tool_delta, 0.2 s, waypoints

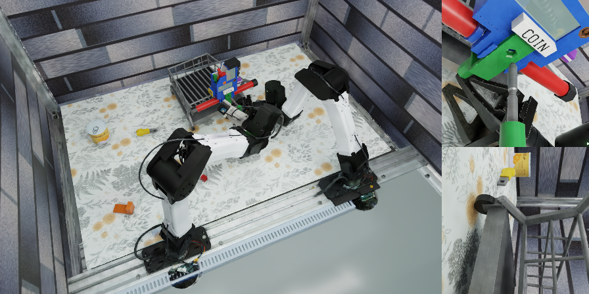R 26 890 808, -99 11 -10, -11 -99 2, 38. L 73 779 711, -17 36 92, 59 -71 39, 14. Camera 955, 0 81 59, 100 0 0

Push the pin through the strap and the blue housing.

R500500500500500500501 L502499502501500500495
